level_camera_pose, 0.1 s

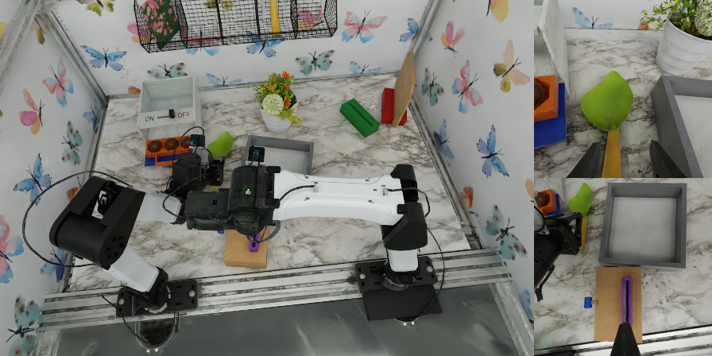R -44 618 305, -2 83 56, 99 8 -8, 0. L -174 770 517, 24 45 86, 97 -15 -19, 45. Camera 860, -2 86 51, 100 3 0
R489655326498583556599508492000 L456692379524545586597485481045

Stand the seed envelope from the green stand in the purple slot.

R489657327500582557600505493000
